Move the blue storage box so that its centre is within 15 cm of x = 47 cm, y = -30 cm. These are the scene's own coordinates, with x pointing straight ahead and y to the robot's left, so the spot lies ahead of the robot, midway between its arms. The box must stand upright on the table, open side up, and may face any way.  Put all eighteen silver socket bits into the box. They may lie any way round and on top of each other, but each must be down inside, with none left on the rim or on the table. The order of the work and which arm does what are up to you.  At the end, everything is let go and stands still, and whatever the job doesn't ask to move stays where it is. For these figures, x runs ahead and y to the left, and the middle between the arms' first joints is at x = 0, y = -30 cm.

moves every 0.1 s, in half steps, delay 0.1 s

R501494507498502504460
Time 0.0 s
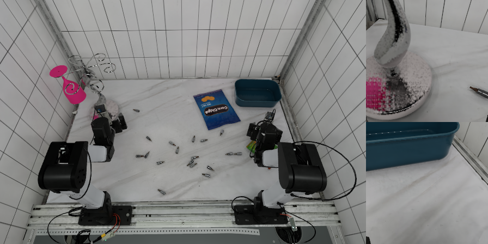C556 R594710388535540585593493464092 L415702399483530594598494520092

R499486515499502506460
R500480530494510524466
R501470546495518540487
R501470555491530556493
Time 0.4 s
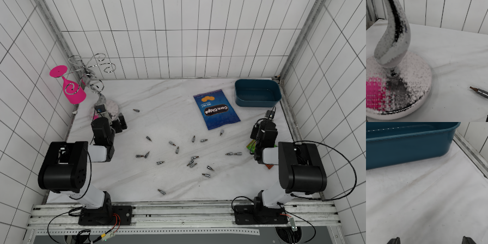C556 R595709392535545582592499462041 L415702399483530594598494520092

R500482552484536569500
R501500546477544574500
R499522540469548576500
R501536532463554575500
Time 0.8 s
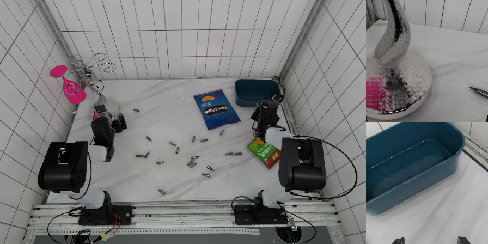C556 R595700405532557576580526446041 L415702399483530594598494520092

R503534529463558575500
R505528525463562571500
R506524523462566568500
R503524520460568563500
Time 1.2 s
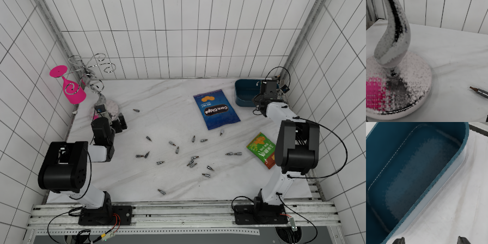C556 R595699417527575560551541425041 L415702399483530594598494520092

R502524517459572560500
R501526507459570553500
R501524498458566546500
R500526487462550534500
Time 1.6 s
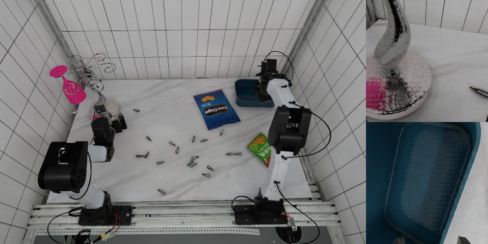C556 R596698429522587543514541410041 L415702399483530594598494520092

R500524479466536523500
R501526464470522514500
R502522462477514508500
R502520462481508506500
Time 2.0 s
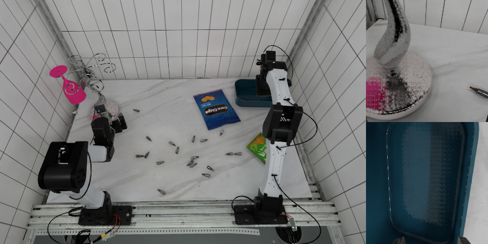C556 R596699430519593533498534406041 L415702399483530594598494520092

R503516472486506504500
R504512480488504501500
R507512483491504500500
R506510485491504500500
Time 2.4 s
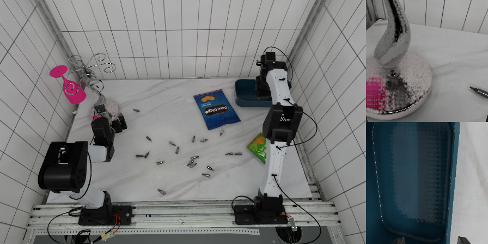C556 R596700428518594530497531405041 L415702399483530594598494520092

R507510488491504500500
R507510486491502500500
R507510488493502501500
R507512486491502500500
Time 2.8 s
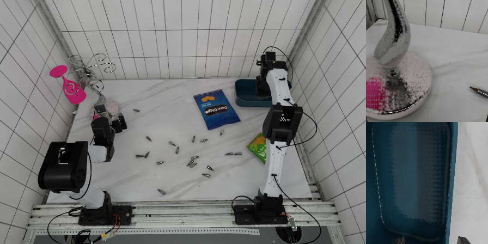C556 R596699428518594530496531405041 L415702399483530594598494520092

R507512488491502500500
R507512486491502500500
R507512488494502499500
R507512488494502499500
R508514489492496498500
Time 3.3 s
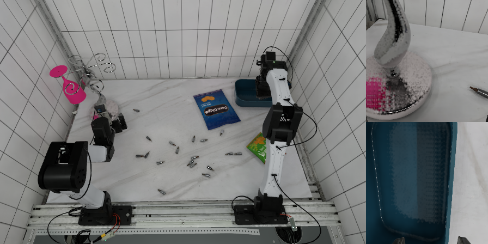C556 R596700428518594529496531405041 L415702399483530594598494520092

R507508490490488497500
R509508491489468494500
R509510491486454493500
R510514489482436491500
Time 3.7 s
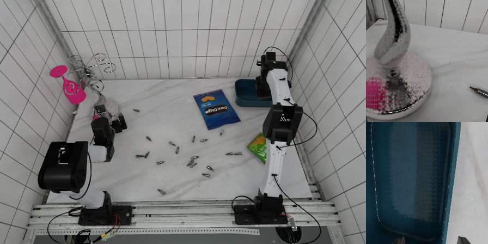C556 R596700427516594530507529405041 L415702399483530594598494520092

R509516491483426489500
R507518490481416488500
R505520491482412486500
R503522490484410487500
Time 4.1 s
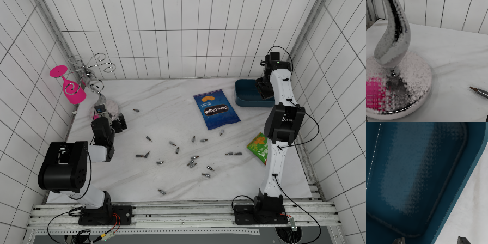C556 R597700427510595530541524412041 L415702399483530594598494520092

R501522489486410488500
R501520489489410487500
R501522489489408487500
R500524491490408488500
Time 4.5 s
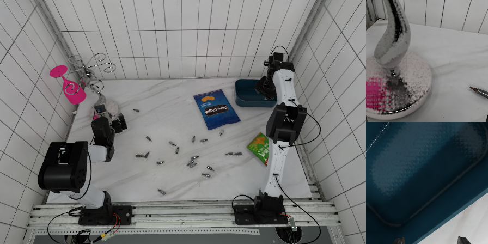C556 R597701427504595531575518436041 L415702399483530594598494520092

R498526490490408488500
R497524492493408487500
R497518492498408487500
R497516492499408488500
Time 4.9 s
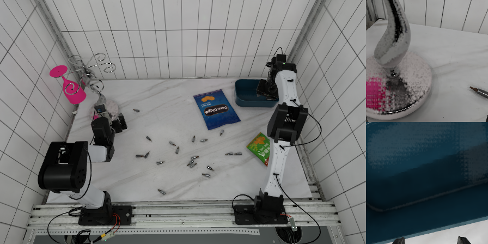C556 R598704426497596529595511472041 L415702399483530594598494520092

R497516492501408489500
R499520493501408489500
R497522494503408490500
R495520493505408491500
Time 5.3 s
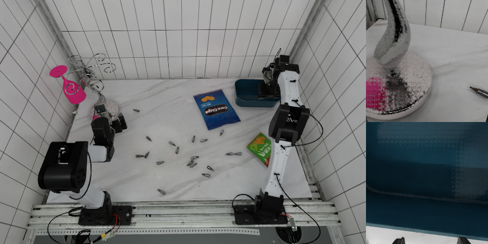C556 R599705426491595530599505515041 L415702399483530594598494520092

R493518492505408491500
R493516492509408491500
R491516491509408491500
R490518488511410492500
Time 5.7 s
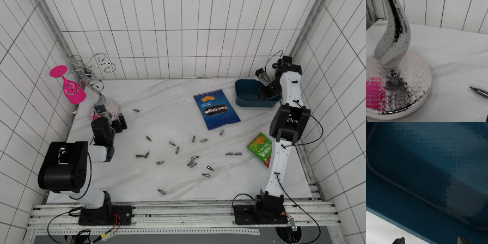C556 R599706426485594530584496554041 L415702399483530594598494520092

R490522488511410492500
R489522490513410493500
R489522490513410493500
R488520489515410492500
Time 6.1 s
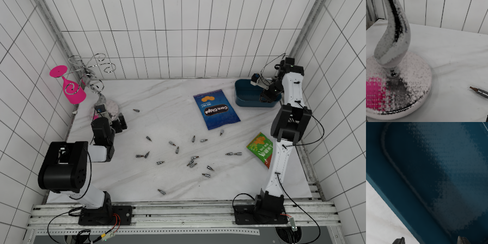C556 R600707426479593530554485583041 L415702399483530594598494520092

R487518486517410493500
R485528485516420495500
R486540488513428498500
R482558491506450501500
